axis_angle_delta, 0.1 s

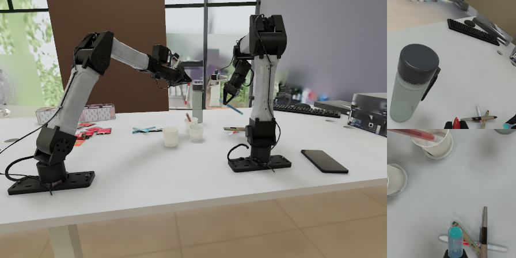R 341 -303 150, 24 34 -91, 77 -63 -3, 7. L 450 -149 242, 45 -84 -30, -73 -54 42, 8. Camera -580 22 329, 94 -18 -31, -18 -98 0

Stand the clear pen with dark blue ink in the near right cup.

right position: -0.3 2.6 3.3; rotation: 0.59 -0.80 -0.10 10.4; gripper: 0.0
left position: 0.5 -1.0 2.4; rotation: -0.45 -0.67 -0.59 15.9; gripper: 0.0
